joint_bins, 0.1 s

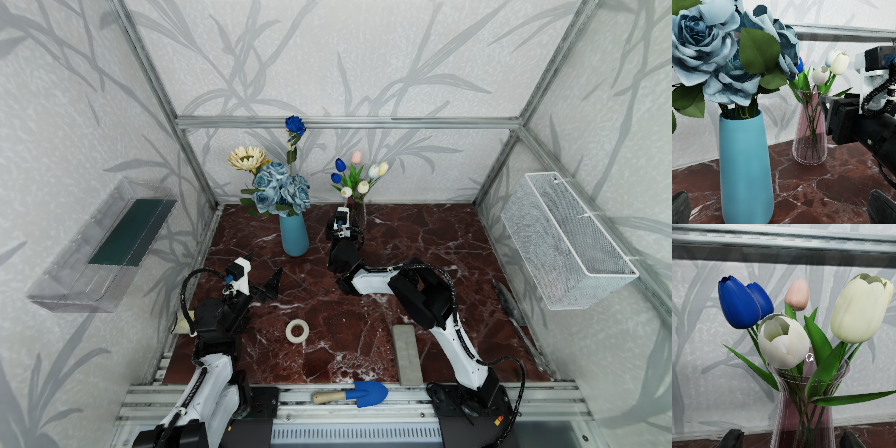R joints 47 135 84 70 55 -16, 491 17 220, 97 -16 18, -17 -99 1, 47. L joints 8 48 7 49 33 -4, 290 243 240, 88 -46 10, -46 -89 0, 95. Camera -104 56 882, 64 -1 -77, -1 -100 0

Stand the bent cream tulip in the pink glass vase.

128 121 120 121 125 134 130 128 128 128 128 128 128 254
